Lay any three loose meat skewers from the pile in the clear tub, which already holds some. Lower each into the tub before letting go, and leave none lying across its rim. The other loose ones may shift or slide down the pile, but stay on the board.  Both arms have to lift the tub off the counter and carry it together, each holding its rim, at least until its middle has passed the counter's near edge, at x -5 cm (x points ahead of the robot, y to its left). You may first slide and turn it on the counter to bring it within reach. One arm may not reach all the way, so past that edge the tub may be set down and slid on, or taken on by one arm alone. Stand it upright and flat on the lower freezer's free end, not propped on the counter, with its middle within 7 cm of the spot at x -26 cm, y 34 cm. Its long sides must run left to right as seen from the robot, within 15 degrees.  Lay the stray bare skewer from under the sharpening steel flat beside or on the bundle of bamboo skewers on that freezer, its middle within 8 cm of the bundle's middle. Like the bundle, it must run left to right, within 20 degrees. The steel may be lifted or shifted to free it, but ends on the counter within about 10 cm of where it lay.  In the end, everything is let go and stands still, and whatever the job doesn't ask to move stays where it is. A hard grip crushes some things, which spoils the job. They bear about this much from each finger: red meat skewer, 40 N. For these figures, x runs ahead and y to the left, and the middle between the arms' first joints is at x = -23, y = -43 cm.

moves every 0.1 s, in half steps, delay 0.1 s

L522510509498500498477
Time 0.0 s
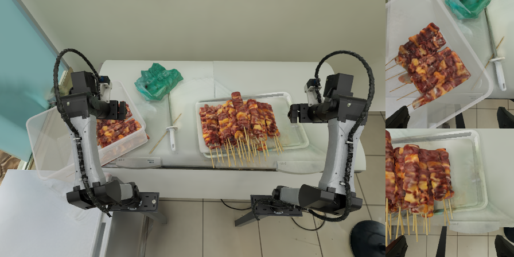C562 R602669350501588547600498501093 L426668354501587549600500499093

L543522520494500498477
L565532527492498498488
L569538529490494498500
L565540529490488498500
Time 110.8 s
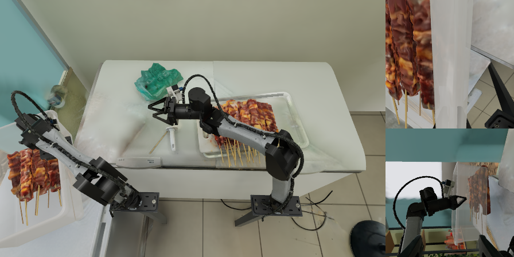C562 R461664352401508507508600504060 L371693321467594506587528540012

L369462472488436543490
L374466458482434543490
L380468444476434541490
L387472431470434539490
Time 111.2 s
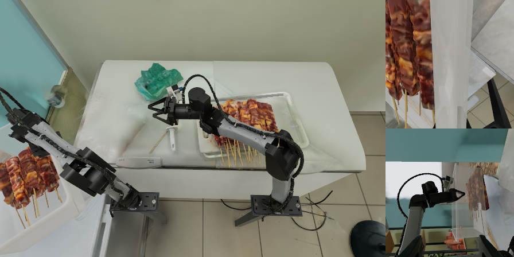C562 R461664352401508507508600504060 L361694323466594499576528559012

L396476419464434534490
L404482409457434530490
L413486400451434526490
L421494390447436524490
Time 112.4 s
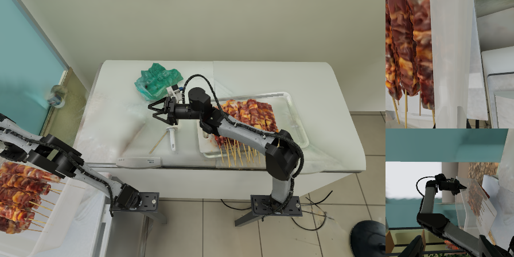C562 R461664352401508507508600504060 L327707318473594478519528594012

L518544363420474490490
L526548367420480490490
L532544371420488490490
L540552372419492486490
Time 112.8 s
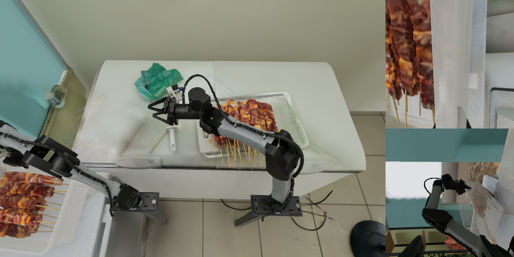C562 R461664352401508507508600504060 L323717316476594475509528596012

L546556370417492484490
L550538368417492482490
L554532366417494482490
L556526366417494482490
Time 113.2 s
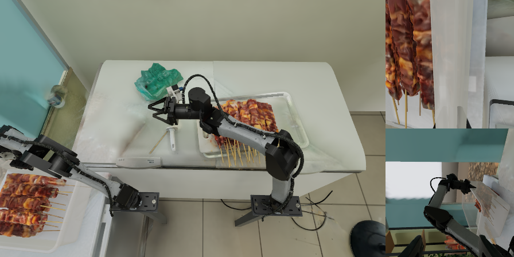C562 R461664352401508507508600504060 L322726316475594475507527596012

L554538380427494481490
L553548392437494479490
L553540394437494479490
L554544406447496476490
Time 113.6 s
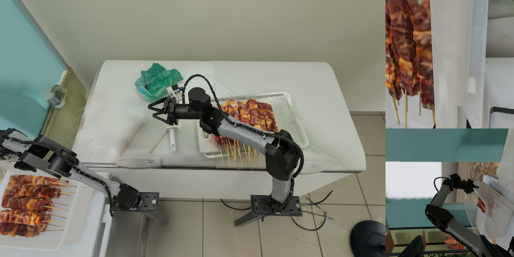C562 R461664352401508507508600504060 L321732317474593476506527596012

L558546417455494474490
L555552427463494476490
L555552427465494476490
L553556434469494475490
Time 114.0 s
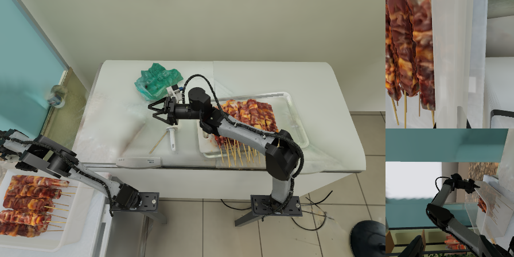C562 R461664352401508507508600504060 L321734317475594476507527596012

L553558440473492475490
L553562444477492475490
L550566448479492475490
L550570452483492475490
L550574458487492473490
L550578462489492473490
L550578464491492474490
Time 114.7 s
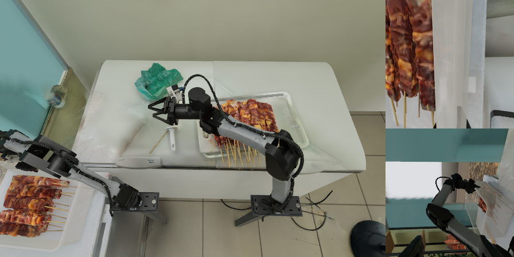C562 R461664352401508507508600504060 L320734317474594476508526596011

L556580463489492471490
L564580461488492467490
L570582459486492465490
L572582459486492463490
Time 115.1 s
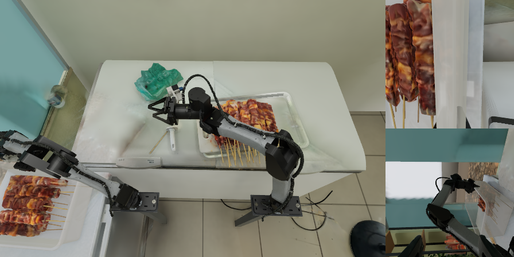C562 R461664352401508507508600504060 L318734317471593478507525597011

L572582459486492463490
L572580459486494463490
L574578459486494463490
L576574459486494463490
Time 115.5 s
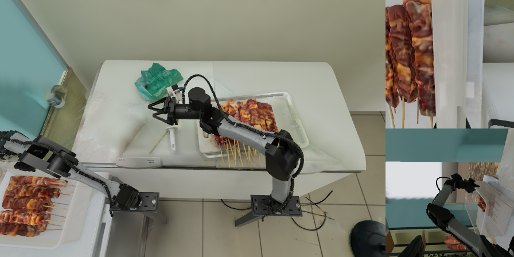C562 R461664352401508507508600504060 L317735318470593478506525597011

L576568457486494461490
L576566455488492461490
L576564457488492461490
L579564488488492461540
L579564518488492461540
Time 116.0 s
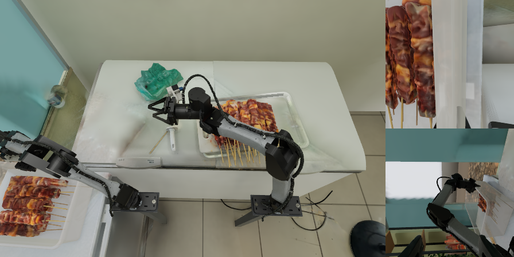C562 R461664352401508507508600504060 L317735318469592477506526596016

L581566530490494459540
L593564534496500452526
L609560527499506444520
L614536513501506442507
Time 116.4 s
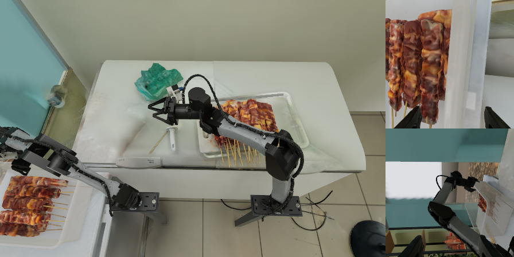C562 R461664352401508507508600504060 L313732319462588470497531595071

L612514507501506442500
L610482507503506446500
L610456509502506448500
L610438509506506454500
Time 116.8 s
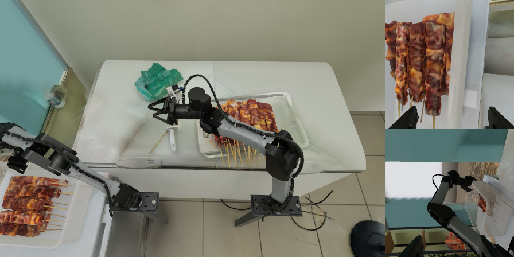C562 R461664352401508507508600504060 L313725320463588470497532595074

L612426509508508458500
L612422507510508466500
L610424509511510472500
L606446511511510472500
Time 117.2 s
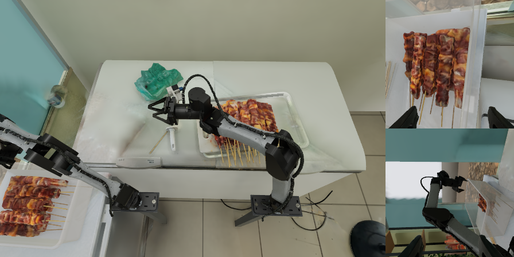C562 R461664352401508507508600504060 L313705319456585472494529596074

L598468513511510472500
L589510518508512464500
L585544522506512456500
L583566524504514450500
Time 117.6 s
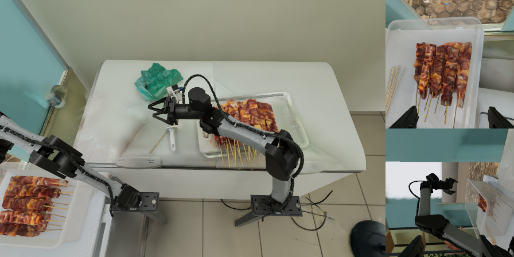C562 R461664352401508507508600504060 L315690318447581474490524596074

L583570526504514450500
L583570526504514450500
L581570526504514450500
L579568524504512450500
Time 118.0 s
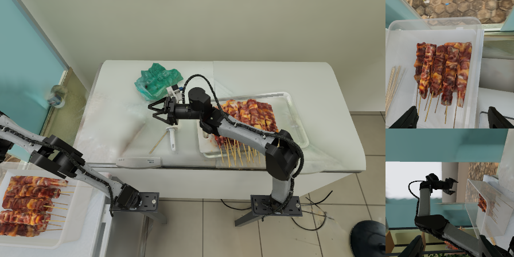C562 R461664352401508507508600504060 L316690318447581474491525596074

L571566517504510454500
L562558509502508460500
L550550504502506466500
L538538504501504472500
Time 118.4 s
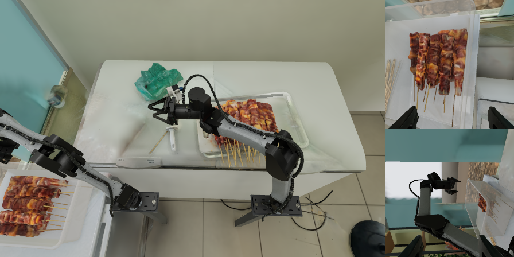C562 R461664352401508507508600504060 L322694320455586477497524597074

L528526503501502480500
L518516501501502488500
L508500498
L502492498
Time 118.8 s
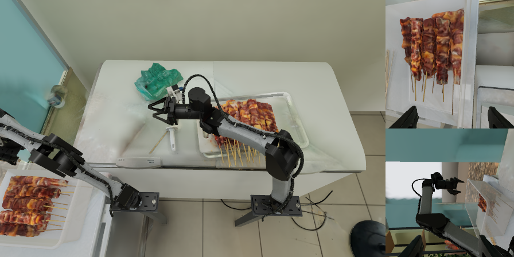C562 R461664352401508507508600504060 L326699321465591478501524597074

L500490498
L498490498
L498490498
L498490498
L498490498
L498490498
L498492498
L498492498
L498492498
L498492498
L498492498
L498496498
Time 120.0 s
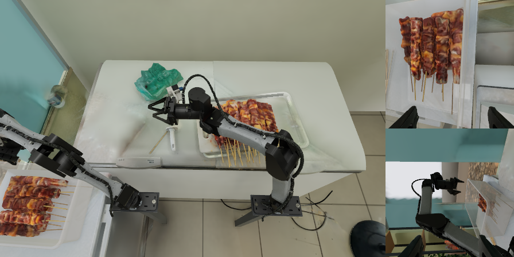C562 R461664352401508507508600504060 L326698321464591478501523597074

hold
hold
hold
hold
R523502515504502494500 L515502517500508498460
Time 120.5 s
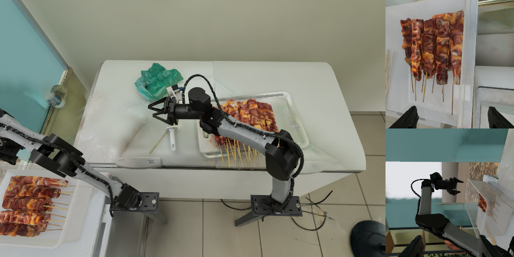C562 R461663352401508507508600504060 L326698321463591478501523597074

R549502530511506488500 L528502533502518496460
R572502541515508483500 L540502548504526494476
R588498544519510481500 L545496560508532494500
R591500534521508479500 L545498562510532494500
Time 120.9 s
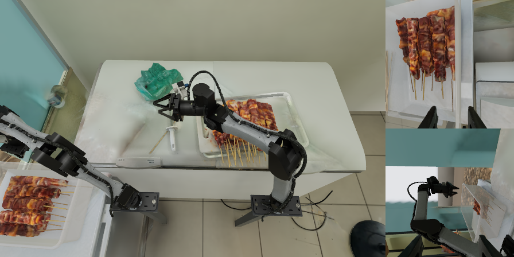C562 R467664358401512512513599507060 L330698324464591480509524597033

R561510515515502481500 L532500548510524496500
R560526511511500476500 L532504546510524494500
R567538515509502472500 L536504548510526492500
R581532520511504470500 L546506554510532492500
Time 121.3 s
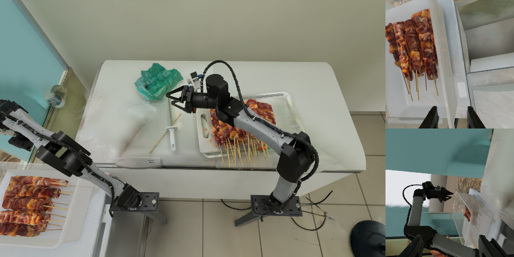C562 R479661364403518518521597514060 L336698331463592488522521595032

R567520513511502478500 L538502546510526494500
R570514509513502479500 L540502546510526494500
R572516505513502477500 L540500546510526492500
R584520510513504471500 L548504552510530490500
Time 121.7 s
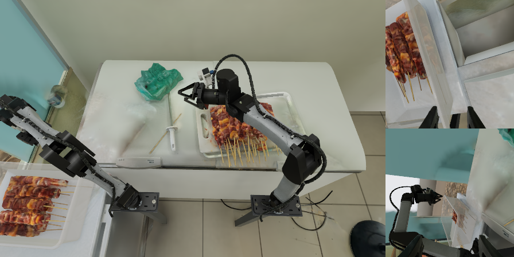C562 R490663369407527524531593518060 L342698337464593495535518592032

R566516505509502476500 L538504544508526492500
R572514505509504476500 L542504542508526492500
R574512503511504474500 L544504542508528492500
R588510506513506471500 L552504546508532490500
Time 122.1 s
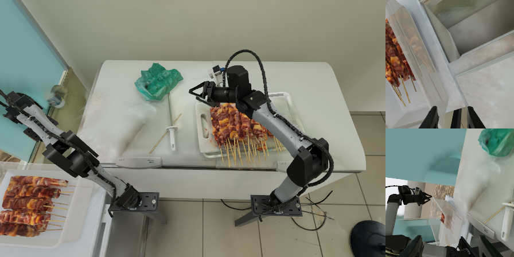C562 R501665371411536529542588520060 L349698342467594501546515587032

R570504503511506476500 L542502540508526492500
R574504501511506474500 L542504538508526492500
R578510498511506472500 L546506536508528490500
R590512500509508468500 L554506543509532488500
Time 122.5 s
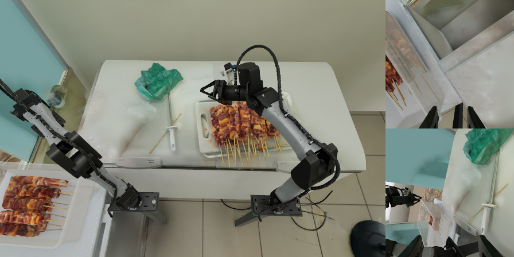C562 R513664373417543535552582523060 L355698346470595507558513581032

R572510499509506474500 L544502538508526490500
R574508495507506472500 L546502536508526490500
R579512490507506470500 L550504534508528490500
R593514488508508466500 L558506537509532488500
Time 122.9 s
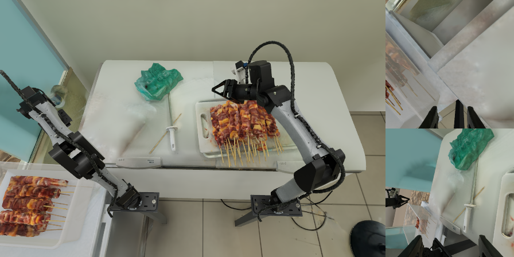C562 R524665374424551541563574523060 L362699351474596512568509573032

R573510489505506472500 L547504532508526490500
R573510483505506472500 L547504532508526490500
R575512481503506468500 L553506532506528490500
R587516478502508464500 L560506535507532488500
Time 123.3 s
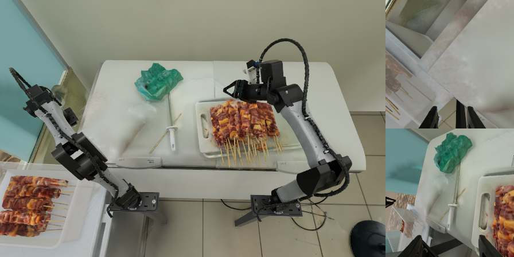C562 R536665374433559546573565522060 L369699354478596517577506563032

R597514475502510462500 L574504540507536488500
R599514471502510460500 L580504538505538488500
R592516466500510462500 L583506534502536490500
R592516462498510460500 L589508532502536490500
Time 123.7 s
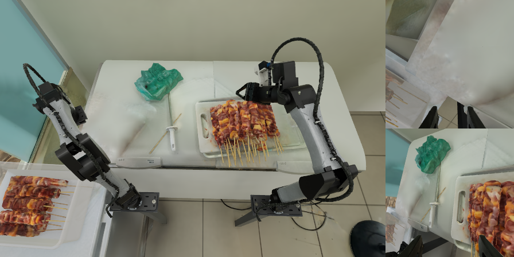C562 R550665372447567552583552518060 L379699359484597521587504549032

R592518458496510460500 L593510528500536490500
R586518460496510462500 L587508526500534492500
R586518454494510462500 L589508524500536492500
R586518450492510460500 L591510520498536492500
